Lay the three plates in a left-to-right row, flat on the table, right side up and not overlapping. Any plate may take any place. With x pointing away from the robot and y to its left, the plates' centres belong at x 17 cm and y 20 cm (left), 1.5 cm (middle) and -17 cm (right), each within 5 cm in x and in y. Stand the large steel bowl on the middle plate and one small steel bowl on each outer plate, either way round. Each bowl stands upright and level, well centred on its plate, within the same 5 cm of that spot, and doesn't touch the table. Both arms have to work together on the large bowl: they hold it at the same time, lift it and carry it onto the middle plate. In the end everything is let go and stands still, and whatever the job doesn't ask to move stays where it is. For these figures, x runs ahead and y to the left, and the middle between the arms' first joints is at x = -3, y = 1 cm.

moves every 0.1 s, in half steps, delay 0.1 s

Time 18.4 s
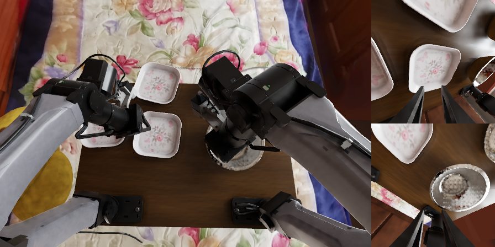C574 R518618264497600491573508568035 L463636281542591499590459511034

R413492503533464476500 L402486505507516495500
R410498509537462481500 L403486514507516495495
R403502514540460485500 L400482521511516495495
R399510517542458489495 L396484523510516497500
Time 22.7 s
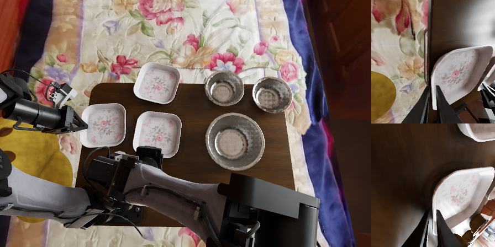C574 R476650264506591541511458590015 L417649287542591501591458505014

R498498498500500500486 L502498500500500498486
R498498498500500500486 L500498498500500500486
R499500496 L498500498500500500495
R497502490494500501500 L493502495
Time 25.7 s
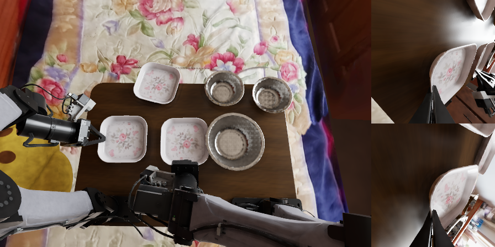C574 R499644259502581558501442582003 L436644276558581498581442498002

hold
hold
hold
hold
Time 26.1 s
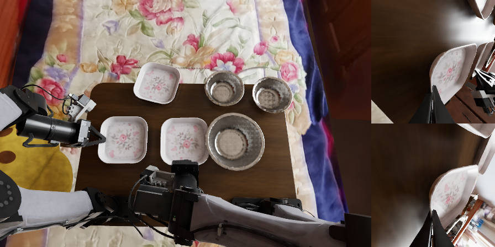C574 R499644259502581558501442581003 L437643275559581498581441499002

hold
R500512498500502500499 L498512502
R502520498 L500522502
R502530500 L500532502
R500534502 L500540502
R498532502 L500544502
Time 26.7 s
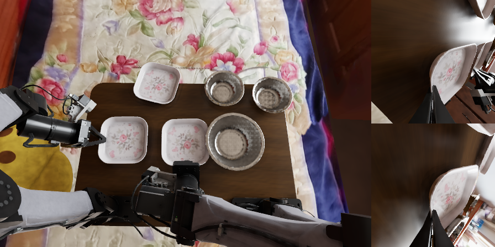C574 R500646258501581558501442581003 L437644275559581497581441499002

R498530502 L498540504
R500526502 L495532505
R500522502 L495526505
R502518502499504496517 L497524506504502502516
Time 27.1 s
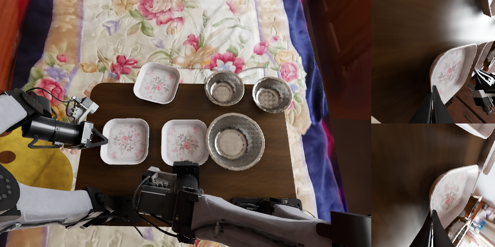C574 R499648258500581558502442581003 L437647275559581497581441499002

R504518501499504496517 L498522504502502502516
R504516501499504496513 L498522502502502502512
R504516501499504496500 L498518502
R504514501499504496500 L498512504
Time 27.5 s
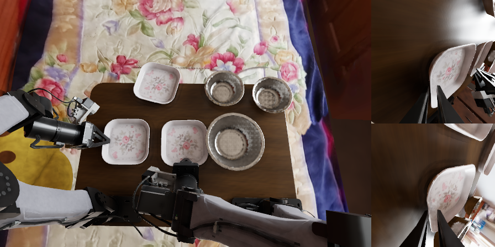C574 R500649258501581558502442581019 L437649275559581497581441499017

R502508500 L498506504
R499494494 L492496503
R500484486 L486488502
R498458467 L469464502
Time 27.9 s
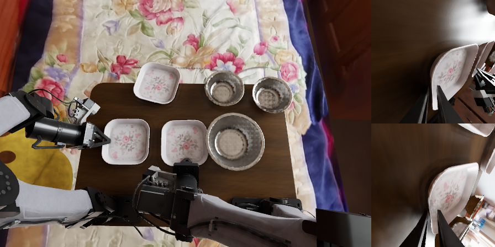C574 R500649258502581558504441581019 L437649275559581497581441499017

R496430451 L455442504
R519402464488510500500 L476424497500498502500
R548386484480522501500 L513420479496494501500
R584396509466532500505 L565432462492490501505
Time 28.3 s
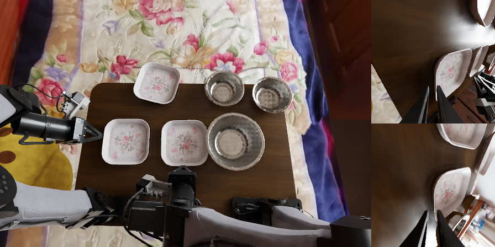C574 R498639253501582557506443582019 L432643278558582502582442498017

R602416519456536498505 L598440460492484503505
R610442520448536497505 L621454457490478499506
R605454514443530501500 L619464465490472497500
R596464506443526507505 L611468480494466499505
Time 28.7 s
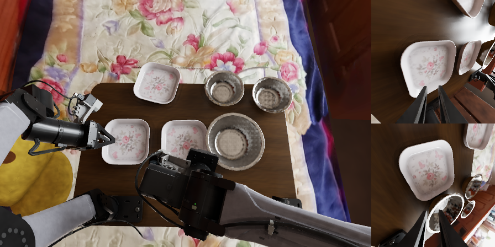C574 R513629262511591540530458586025 L449636271555584501584445501025

R588466503444524515500 L608472492498462500500
R580472502447522521505 L607474498500460500500
R572474503448520526500 L607474502500456500500
R566478505451518532500 L606474508500454500505
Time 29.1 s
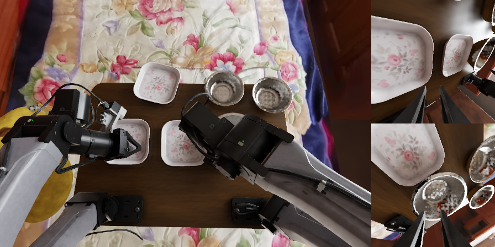C574 R529626269512598517553479582031 L469634265553585503584447508028

R560478506453516536500 L601478513502452502505
R556486505455516538505 L598480521503448504506
R551490509454516542505 L600478525505446505500
R547492508458516547506 L601474531510446503505
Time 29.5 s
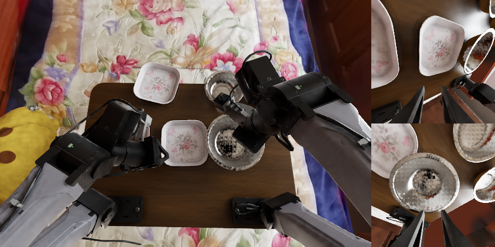C574 R544626275501600497571501571036 L487633259549587503586451517035

R545488514463518550500 L606470536512446502500
R542490516467520552505 L617460543516446498500
R540490517471522555500 L627450547521448493500
R536494517477522553500 L621452546521452491505
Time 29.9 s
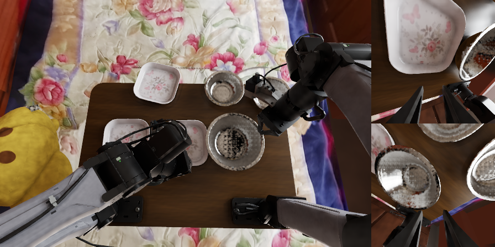C574 R557629282483597482580524554042 L503634255541591506587459529038

R528498516483522552500 L611454543520456488505
R505494505488514545500 L585460543518462488500
R488490498489506537500 L565464541518468486500
R473480492492500529500 L541466540516476486500
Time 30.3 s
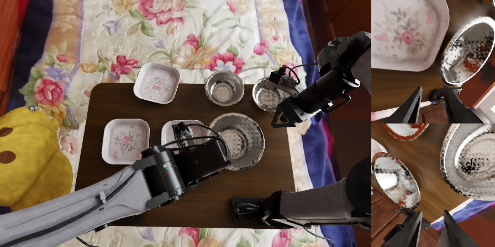C574 R566633285467592479582539542042 L515634256538592513583460540043

R471474492495498526500 L531464538516482486500
R469472490495498524500 L528462536516488486500
R469472488495498522500 L526460536516490486500
R471472488495500522500 L526462534516490488500
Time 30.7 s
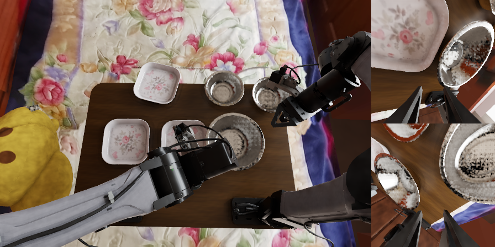C574 R565633285465591478581541543042 L515635256538591515581460543043

R471472488495500520500 L526462534516492488500
R473476488496500518500 L522466529513492490500
R479482489494500513500 L514478520509496493500
R485488490495500509500 L505488511504496497500
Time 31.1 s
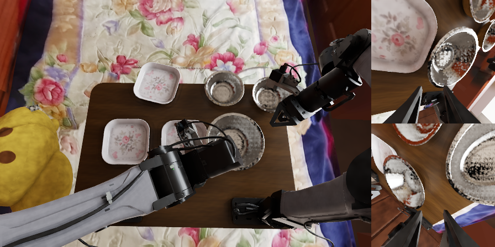C574 R563631285460589477578546543042 L519630260541589522578454543043

R493494493497500506500 L499496504
R497498496
hold
hold
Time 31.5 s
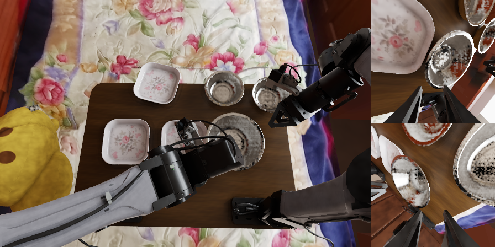C574 R561629284457587476576549542042 L519630260541588523577453543043

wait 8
R487506504500498498500 L497500494500488498496
R475508509500494498500 L492500487500476498500
R459526507500492498500 L495520491502468500494
R449546505500492498500 L496542499502466502500
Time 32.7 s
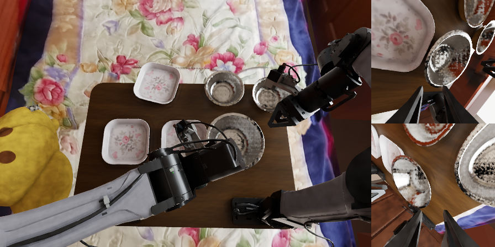C574 R559630284458587475575549544042 L520629259542587525573451548038

R450568498 L502570516501472506500
R458578497 L505596525499480508500
R469566504506504499500 L503594521499490510500
R478550513510504499500 L502574516501494508500
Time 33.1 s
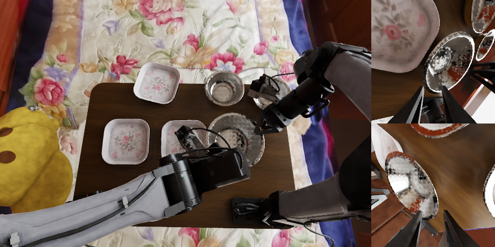C574 R552639280459586469574551545042 L522637260539587529568451555036

R485530520510504499500 L498546512501496504494
R489520519508504501500 L493534509501496506494
R490514515506504501500 L485534506501496508500
R491512511 L481536506501496510500
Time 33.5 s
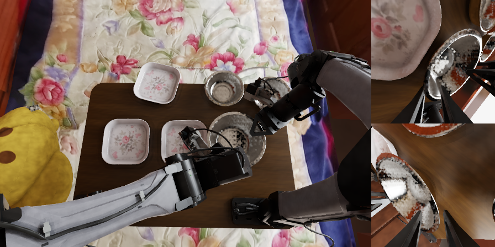C574 R552642281459587472574549545042 L525638261541586530566449555031

R491510509 L479536505499496510500
R491510507 L479538505498496512500
R491508507502502502481 L479534503498496512487
R495506505502500500481 L486522500499498508487
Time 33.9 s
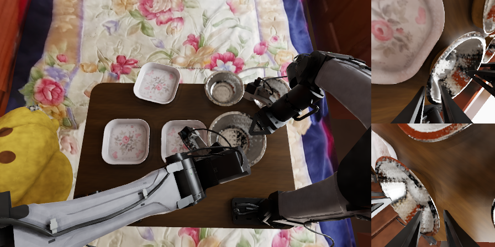C574 R551643282459587474575549545034 L523641262538587530567451556025

R498504504502500500489 L490510499499500504493
L494504499
L494504497
L494502497
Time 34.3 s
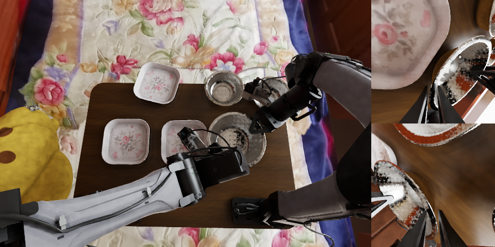C574 R551643282459587474575549545023 L523642262537588531567452556018

R500498500500500500478 L494502497500500502482
R500498500500500500478 L494502497500500502482
R504498501500500498488 L494504497499502504487
R502498500500500498488 L494504497499502504487
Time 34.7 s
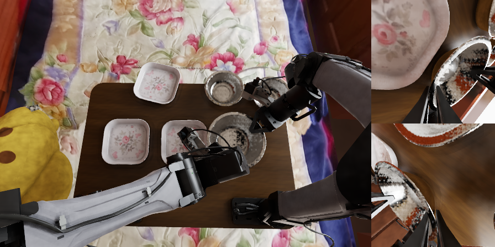C574 R550643282458587474575549545014 L523642262538587531567451556014

R502498500500500498488 L494504497499500504487
R502488500 L494494497
R502478500 L496482498
R498450500 L490454499500502502490
R492422499 L484426498
R460410497500506498490 L449414501500508502490
R434410493502510498490 L421414504500512500490
R411432488500516498490 L393436502500518500490
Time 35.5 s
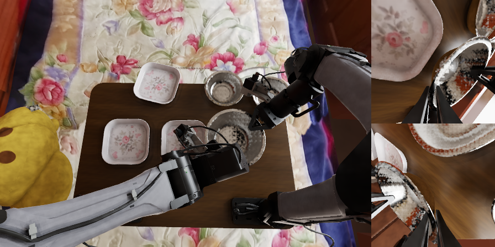C574 R544635283456586475574550544014 L517633263537588531568452555014

R403454489501518496490 L383462503498520500490
R402478491501518496490 L382486505498520500490
R400494491501520496490 L382500505500522500490
R413510489502518496490 L397514503500522500490
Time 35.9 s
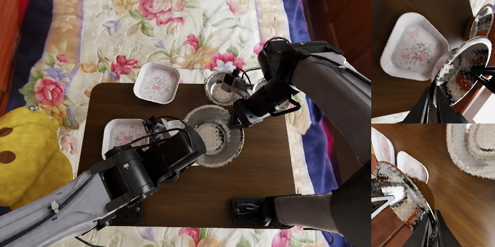C574 R527631282455587477578550537014 L498630265540588527572452550014

R423518488502518496490 L409520502500520500490
R451516492504514497490 L437518502502516500490
R472512496504510497490 L460516501502512500490
R492502499506506497490 L482506502504508501490
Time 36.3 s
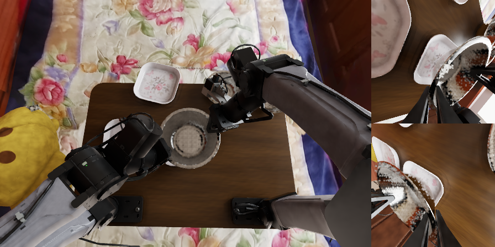C574 R516636280454586479581550531014 L485634265542588523575452546014

R502496502506502497490 L492500503504506501490
R506492503506502497490 L496496501
R506490503506500497490 L498496502
R506492503506500497490 L498496502
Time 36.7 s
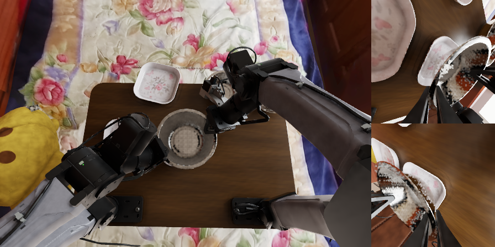C574 R515636280454586479581551530014 L484635265542588522575453545014

R508490503506500497490 L498494502
R508490503506500497490 L498496502
R508492501506500497490 L500496500
R506496501
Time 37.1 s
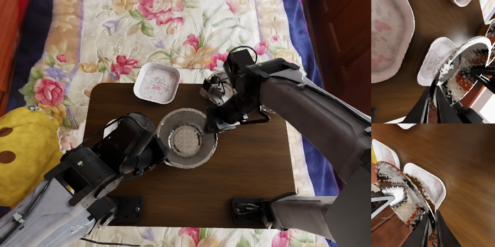C574 R515635281454587481581550530014 L484634265543587524576451544014

R504500501
R504502501
R504502501
R499514494500498502490 L495512493498500504490
R493528489499498504490 L492524487497500506490
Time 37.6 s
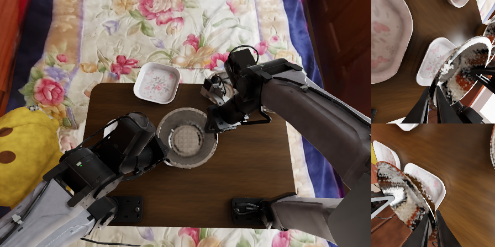C574 R515635280454587482581549530014 L485634265543587524576451543014

R493540489 L492536487497498506490
R495542495 L491540493
R496536501 L492532499
R496530503 L492526501
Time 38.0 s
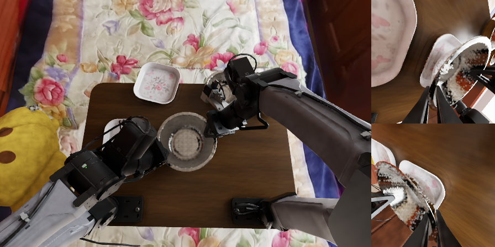C574 R515640278453586482581550529014 L484639264543588522577452542014

R495524505 L492520501499496504490
R495522505 L492516501499496504490
R495518505500494502522 L492514501497496506521
R495518505500494502522 L492512501497496506521
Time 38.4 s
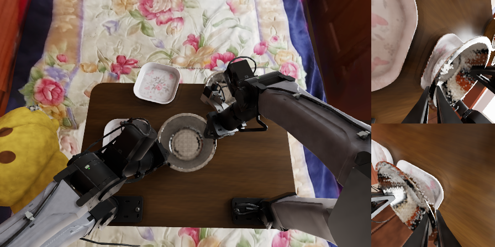C574 R515641278453587482581550530017 L484640264542588523577452542016

R495516505500496502518 L494510499498496504517
R493516505
R493514505 L505498505
R493510505 L507498505
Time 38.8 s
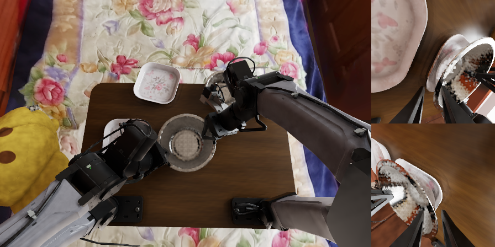C574 R515643278454587481581550532034 L482642263539589522578455543033

R499494506 L502488502
R505480507 L498478500
R519450511 L485448492
R530422514 L476418485
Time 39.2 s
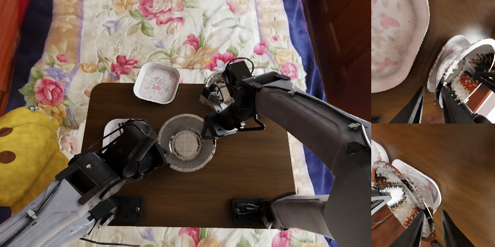C574 R516643279454587481580550533034 L481641263538590522578456544033

R528398534498510502500 L474392483
R517388542498516500500 L475386477
R484422558496530498500 L483424476496506499500
R459460569493546493500 L491460477494506501500
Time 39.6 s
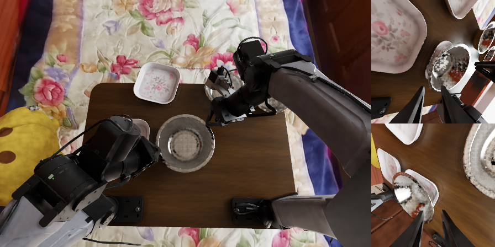C574 R518630289452587488582549531034 L477626263539588527576453545033

R441500581489558493500 L499484480492506499500
R429522600491564491500 L504486486494506497500
R424526619499568492496 L509480493499506494500
R424522633505572491500 L513478496501506492500
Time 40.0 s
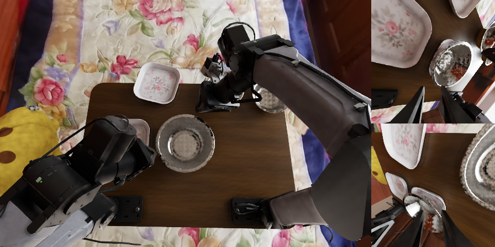C574 R508634299455589492589546506033 L475627260536590523578457546033

R431520630507568493500 L512476498501504492500
R436520621507564493500 L512480500501504492500
R456516593506550497500 L510486499501502494500
R471510571506538497500 L506494499
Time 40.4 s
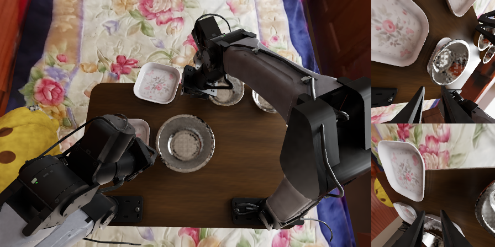C574 R498640313458591503589541482031 L476624260539589523577455544033

R486498549508526499500
R491488539508518501500
R492484533508512501500
R492484529508508501500
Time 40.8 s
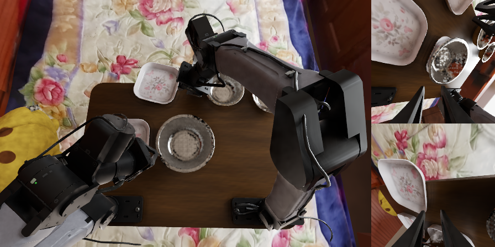C574 R497642316460591506588541475031 L477624260539589523577455544033

R492486527508508501500
R493486525508506501500
R493488521506506501500
R494492513
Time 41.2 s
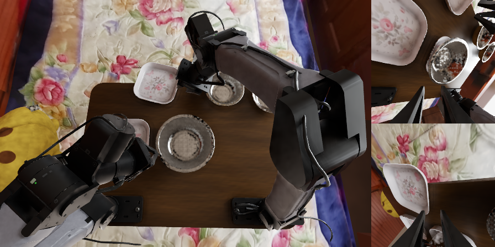C574 R497641319459591509587542474031 L477624260539589523577455544033

R497498506
hold
hold
hold
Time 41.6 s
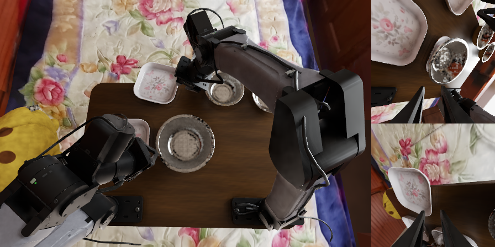C574 R496640320460591510587542473031 L477624260539589523577455545033

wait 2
R488514502
R475530507500498500500
R469544508
R468550510
R478536511
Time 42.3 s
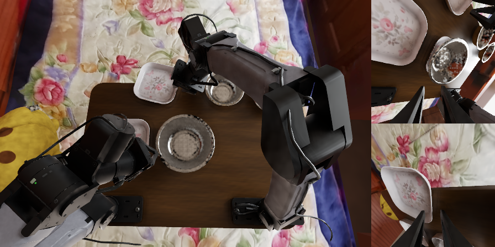C574 R492647320460591508588541474031 L477624260539589523577455545033

R486524512
R495510509504502501494
R497506506502500500494
R500506500
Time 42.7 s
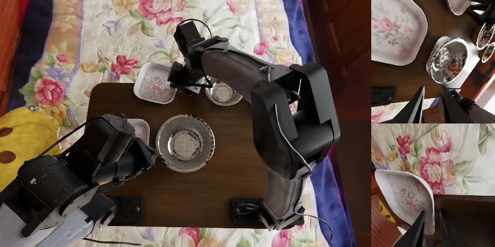C574 R490649321460591510587542474025 L477624260539589523577455545033

R500504498
R502504498
R502504498
R502504498500500500489
R500504498500500500489
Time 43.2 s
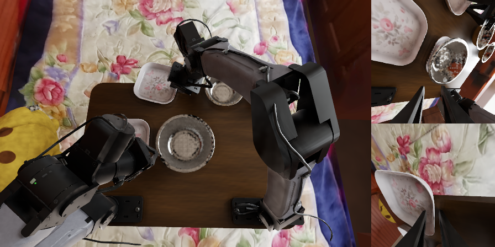C574 R490649321459591510587542474020 L477624260539589523577455545033

R502504498500500500495
R502504496
R502504496
R503504494
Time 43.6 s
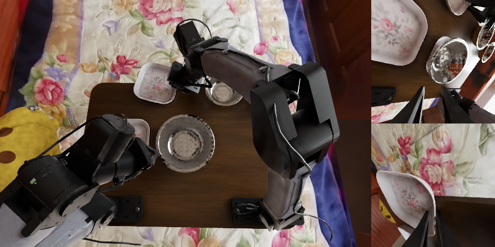C574 R490649322459591511587542474015 L477624260539589523577455545033

R503506494498500498486
R503506494498500498486
R503504494
R507506493
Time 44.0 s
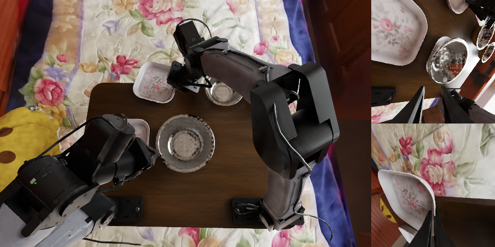C574 R489649322458590512587544475005 L477624260539589523577455545033

R507506491
R507500491498500502497
R507492491499500506497
R505462493502500518497
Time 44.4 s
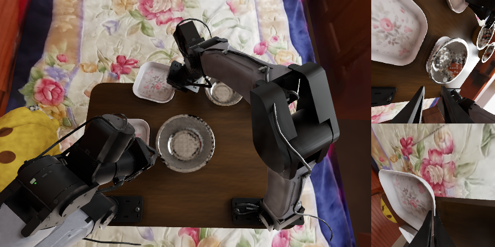C574 R489649323457589512586545476005 L477624260539589523577455545033

R507428493505500527497
R505382491504500529497
R509342495507500527498
R527326481505496521500
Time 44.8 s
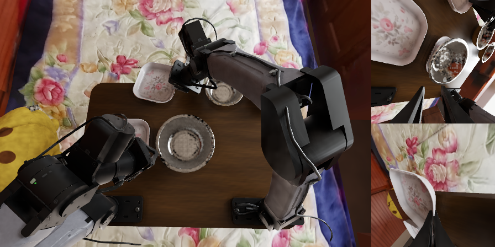C574 R491643320452587512583549474003 L477624260539589523577455545033

R538312469507492521500
R567324452509488521500
R587348435510484519499
R602386416506480517499
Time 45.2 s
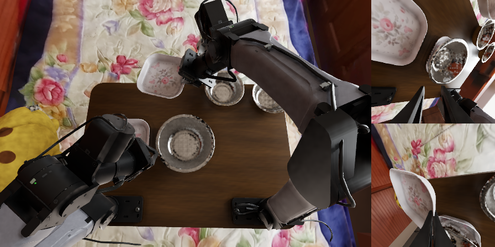C574 R501623317449585515581553476003 L477624260539589523577455545033

R608420401502476514499
R605446393500474512499
R603452392502474514499
R600456394506472515499
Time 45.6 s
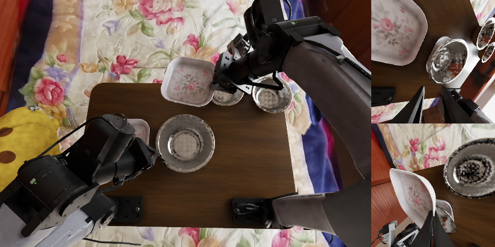C574 R522619304449585510583552478003 L477624260539589523577455545033

R598460396508472517499
R596474398510472517499
R592486395508470517499
R584504398510470517499
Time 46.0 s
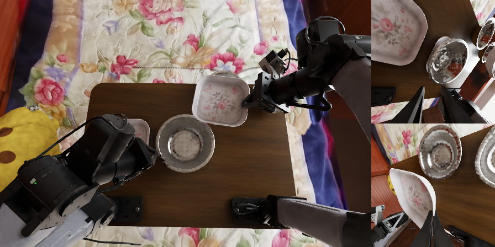C574 R543620290448585505583552482003 L477624260539589523577455545033

R577516405512470516499
R563542417512472516499
R555562431515474512499
R537576450513478510499
